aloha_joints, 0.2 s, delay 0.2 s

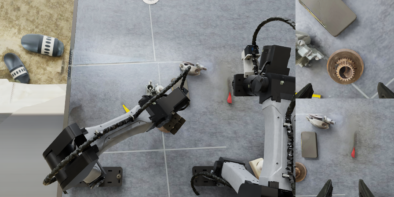R joints -11 70 73 -67 -5 -11, 275 -268 231, 45 0 -89, 1 -100 0, 39. L joints -54 90 59 -39 -4 -12, 212 -40 90, 26 -23 -94, -66 -75 0, 92. Camera -34 29 926, 35 1 -94, 0 -100 -1
[-0.940, 1.568, 1.028, -0.683, -0.076, -0.206, 0.99, -0.198, 1.222, 1.269, -1.162, -0.095, -0.189, 0.42]

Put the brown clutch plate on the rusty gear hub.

[-0.972, 1.398, 1.035, -0.887, -0.083, -0.238, 1.00, -0.198, 1.222, 1.269, -1.162, -0.095, -0.189, 0.43]
